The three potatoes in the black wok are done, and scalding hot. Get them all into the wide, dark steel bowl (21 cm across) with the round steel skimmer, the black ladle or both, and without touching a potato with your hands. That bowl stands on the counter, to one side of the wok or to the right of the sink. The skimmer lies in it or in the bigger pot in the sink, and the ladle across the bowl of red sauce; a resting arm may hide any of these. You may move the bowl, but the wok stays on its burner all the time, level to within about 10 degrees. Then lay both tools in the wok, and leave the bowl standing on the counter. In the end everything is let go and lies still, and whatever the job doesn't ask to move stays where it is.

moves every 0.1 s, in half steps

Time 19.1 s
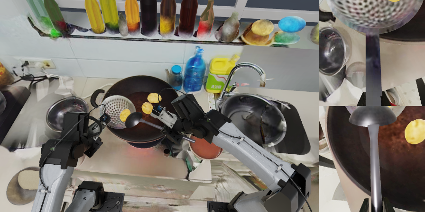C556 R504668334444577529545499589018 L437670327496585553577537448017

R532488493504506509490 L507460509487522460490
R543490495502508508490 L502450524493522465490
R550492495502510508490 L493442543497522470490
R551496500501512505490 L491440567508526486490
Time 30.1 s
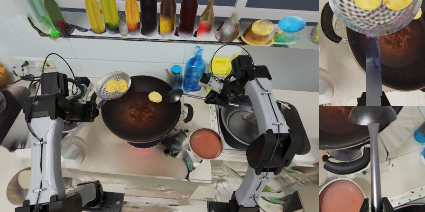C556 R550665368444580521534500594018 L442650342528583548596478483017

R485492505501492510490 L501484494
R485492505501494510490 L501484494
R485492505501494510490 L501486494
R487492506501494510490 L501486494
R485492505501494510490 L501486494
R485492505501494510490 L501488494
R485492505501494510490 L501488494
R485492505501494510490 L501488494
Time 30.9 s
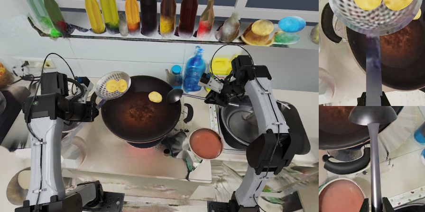C556 R550665368444580520534500594018 L442650342528583548596478483017

R485492505501494510490 L501488494
R488492505502494508490 L501488494
R491494504501496505490 L501488494
R495496501 L501488494
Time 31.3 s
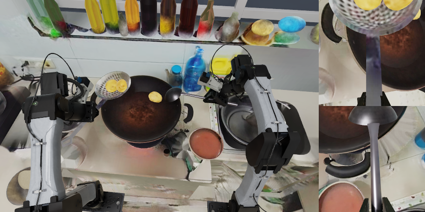C556 R548664369441578520532500595018 L442649342528583549596478483017

R497498501 L502490497
L501494498
hold
hold
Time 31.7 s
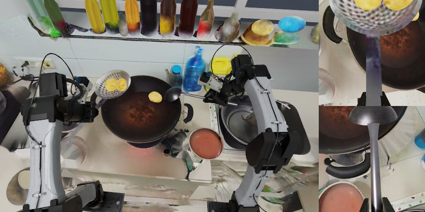C556 R548664369440578520532500595018 L443648341528582550596478482017

hold
L489502496499482497490
L477502491500466496490
L466504491500452493490
L461512495498446492490
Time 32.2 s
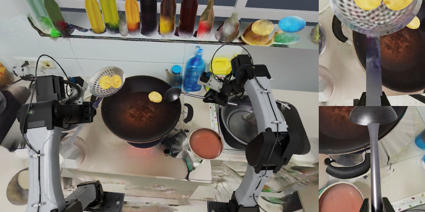C556 R548664369440578520531500595018 L441645339523579557597476494017

L455526501493442489490
L449532507490440489490
L446530512490438489490
L443526513492438490490
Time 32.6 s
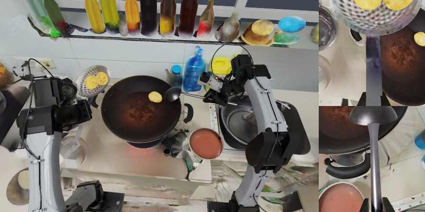C556 R548664369440578520531500595018 L436645340513578561593470519017

L440524518493436491490
L438524521492436493490
L435524527491434492490
L431526534491434492490
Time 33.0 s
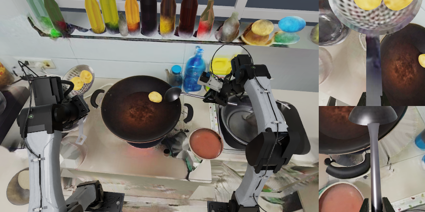C556 R548664369440578520531500595018 L431645343502578562582463544017

L427528540492434493490
L422522542497434493490
L417530541500434493490
L414542542501436491490
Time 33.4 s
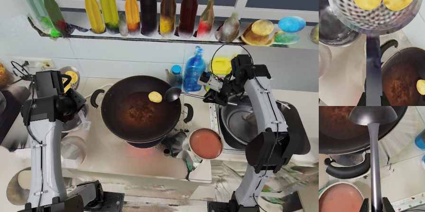C556 R548664369440578520531500595018 L423647350491577563563456563017

L427570529504450489490
L443604510501462487490
L459624494498472485490
L475616487501482482490
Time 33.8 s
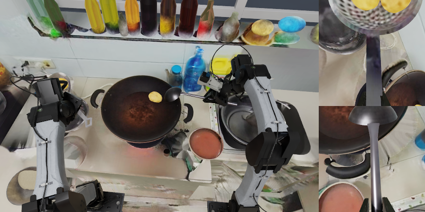C556 R548664369440578520531500595018 L416660355487575565547447571017

L480604486507488484490
L484604484509492485490
L489582484503496490490
L493580489501496479490
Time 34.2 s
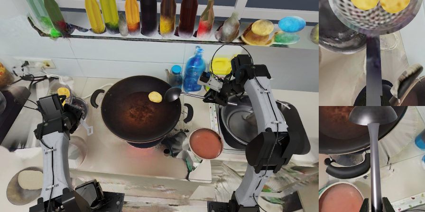C556 R548664369440578520531500595018 L415672354492571570538438568017

L490580497502494469490
L487564502498492460490
L493550503490492450490
L495538509490494447490
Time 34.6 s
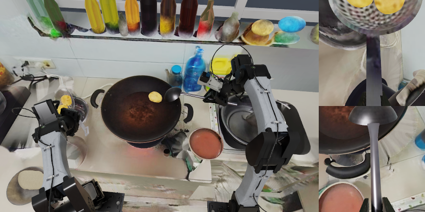C556 R548664369440578520531500595018 L413680354505572569520431570017

L492518514492496447490
L485496517507498453490
L482486515516500458490
L487490506520502463490
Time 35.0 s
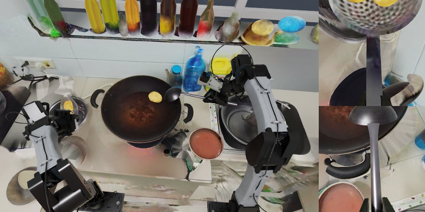C556 R548664369440578520531500595018 L411681355520568570499428570017

L491492504522504467490
L493494500524506468490
L498502496524506468490
L499512490524508463490
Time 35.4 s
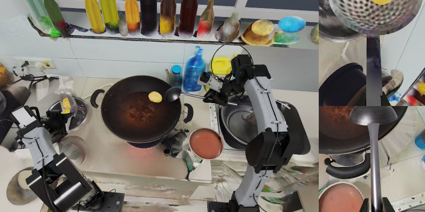C556 R548664369440578520531500595018 L407677356528555579488420559017

L502520485524508460490
L502526480524508456490
L503526479525508454490
L503522479526508457490
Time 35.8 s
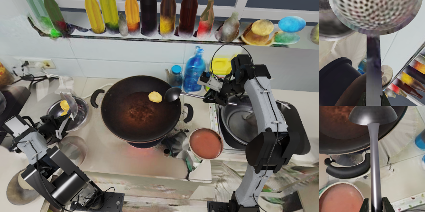C556 R548664369440578520531500595018 L404677355536538585474416548017

L505520480525508459490
L508526479519508460490
L509530477516506461490
L507534476515504460490
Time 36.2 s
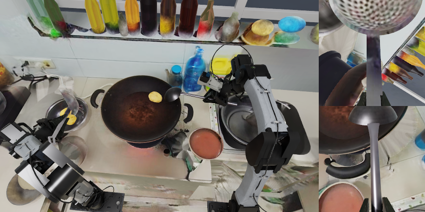C556 R548664369440578520531500595018 L402676354542522588466414537017

L507536476513504459490
L511536478505504464490
L516534481500504469490
L516532484497502477490
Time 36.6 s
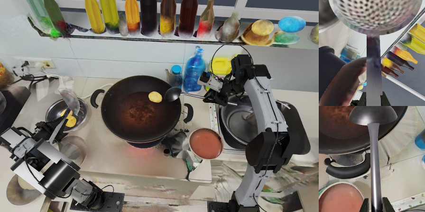C556 R548664369440578520531500595018 L401677353544513589459415533017

L514532485496500479490
L513534487495500481490
L514536485493500480490
L514536485494500483490
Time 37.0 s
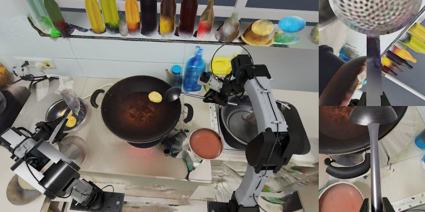C556 R548664369440578520531500595018 L401677353545512589458415532017

L513536487494500483490
L513536487494500483490
L513536487494500483490
L513536487494500483490
L513536487494500483490
L513536487494500483490
L513536487493500484490
L509530489494498487490
L505518491497500493490
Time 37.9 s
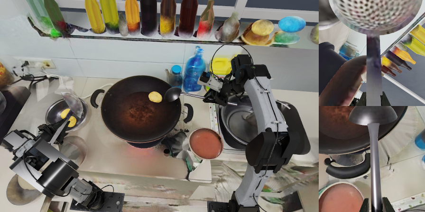C556 R548664369440578520531500595018 L402680351546511588454418534017

L504512493
L502508497
hold
hold
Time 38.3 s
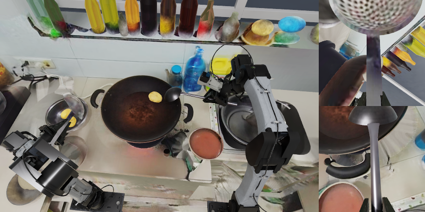C556 R548664369440578520531500595018 L403681351546512588452420536017

hold
hold
hold
hold
hold
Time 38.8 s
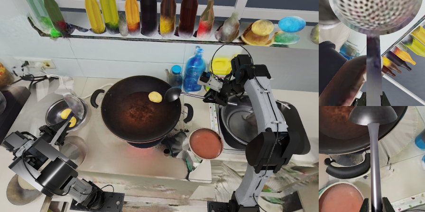C556 R548664369440578520531500595018 L403681351546511588452419535017

hold
hold
R498500499 L505472499496498514490
R498500496500502500490 L509444496493496528490
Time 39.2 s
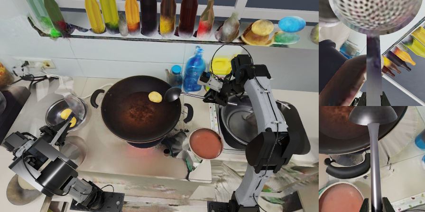C556 R548664369440578520531500595018 L404681350546513588451421537017

R498500496 L504436500494496534490
R499500495 L501416505497498552490
R498500492498504499490 L505418503492498553490
R498500492 L505440503492498544490
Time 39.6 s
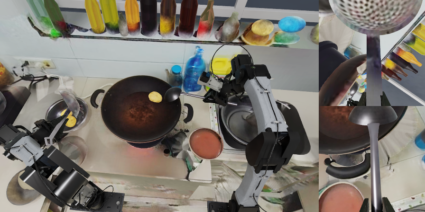C556 R548664369440578520532500595018 L405669349541524588464416540017

R497500489498506499490 L506438506494498553490
R497500486498506499490 L511436504487496553490
R498500485498508499490 L516426505486496559490
R498496480499508497490 L513416505487494565490
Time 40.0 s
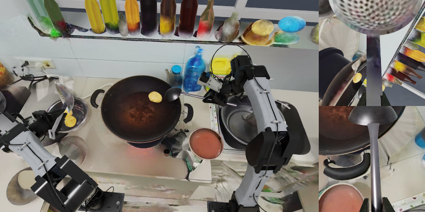C556 R548665370440578520533502594018 L407661350536535586480412544017

R496490479501508498490 L510424503485494564490
R497490477502506497490 L507430500484490562490
R494490478500506496490 L507440497484492565490
R494494478500506496490 L509444493486492566490
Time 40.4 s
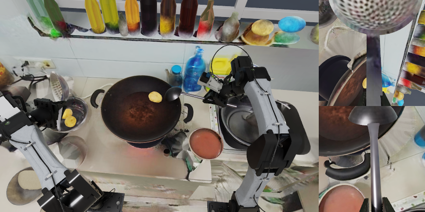C556 R548665369440577522536502593018 L412648351525551582508414551017

R494494478500506496490 L518458490489498566490
R497494477500508496490 L523468486492502565490
R497494477500508496490 L530480481493508563490
R497494477500508496490 L533486480495510562490
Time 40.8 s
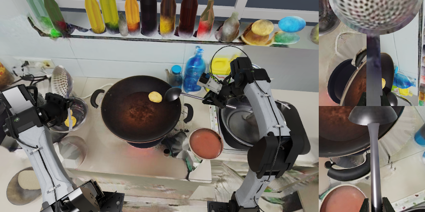C556 R547665368441578523538502592018 L420646351517560578534422552017

R496494479500506496490 L536490479498514562490
R496496479500506496490 L537496478501516561490
R496496479500506496490 L536508479498518557490
R496496479500508496490 L535522481497520556490
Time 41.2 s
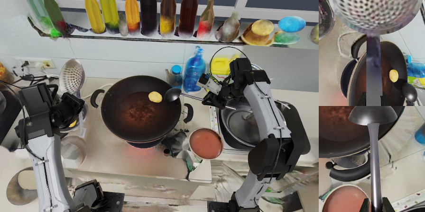C556 R547665367442578523540502592018 L431645349515563576561433543017

R496494479500508496490 L531528483495520555490
R497494477500508496490 L527526486496520554490
R497496477500508496490 L523518488501518554490
R498496480500508496490 L521516489501518554490
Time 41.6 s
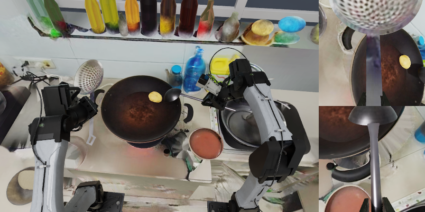C556 R546665365443578525542502591018 L441648347516567572581449530017

R498496480500508496490 L516514493502518555490
R498496480502506497490 L511512497502518555490
R498498480500506496490 L503512502502518555490
R496496479500506496490 L499512506501520554490
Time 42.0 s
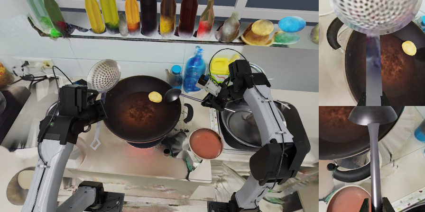C556 R546665365444579526544502590018 L449650347515570569594467513017

R496496479500508496490 L496512511501520554490
R496498479502508497490 L495506513502522555490
R498498480502508497490 L493496516505524554490
R499498478500508496490 L489488519508524553490
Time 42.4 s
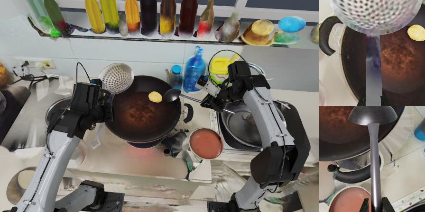C556 R545664364444579527546502589018 L452655349512576564599488495017

R499498478500508496490 L484480523509526552490
R498498480500508496490 L482474526510526553490
R498498480500508496490 L480472530509528552490
R498498480500508496490 L479472532509528552490
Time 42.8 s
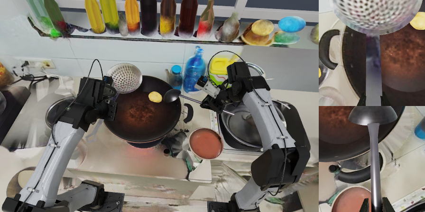C556 R545664362445579528548503588018 L453655353508578562597508477017

R500498481500508496490 L474472536509530552490
R500498481500508496490 L470472535509530552490
R500498481502508497490 L468472539509530552490
R498498480500508496490 L461472542509528552490
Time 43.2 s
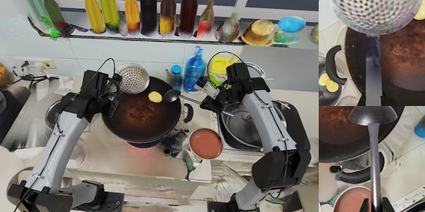C556 R544664361446579529550503586018 L453655358506580560586527457017

R498498480500508496490 L459472545509528552490
R500500481501508494490 L461470546509528552490
R500500481501508494490 L465468547511528548490
R501500482501508494490 L467466543511524544490
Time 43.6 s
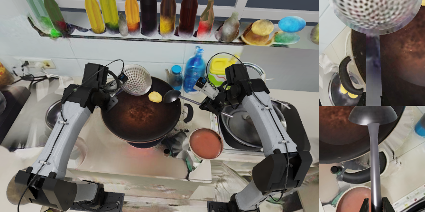C556 R544664360447580529552503585018 L450656364501581559569542441017

R501500482502506497490 L470464538510518538490
R503500483502506497490 L475462534511512532490
R502500485502506497490 L475464530511508528490
R501498487502506497490 L476468525510504527490
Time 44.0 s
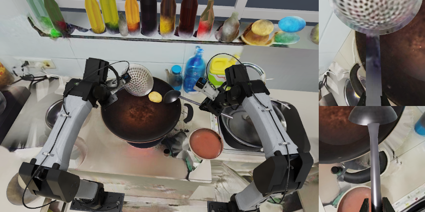C556 R544664360447580530553503585018 L450655369499581559555550433017

R502498485502506497490 L476468525511502525490
R502500485502506497490 L476468525509502524490
R502500485503504495490 L478468522511500521490
R501500487503504495490 L479470516511496516490
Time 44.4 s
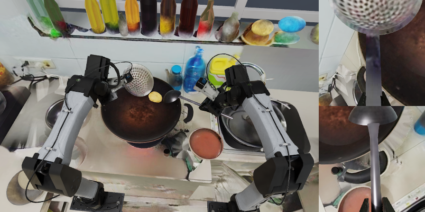C556 R544664360448580531554503584018 L449654371497580559546554429017

R501500487501504494490 L478472510509492512490
R503500488500504496490 L479470508511490509490
R503498488 L479470508511488509490
R503498488 L478472506509488508490
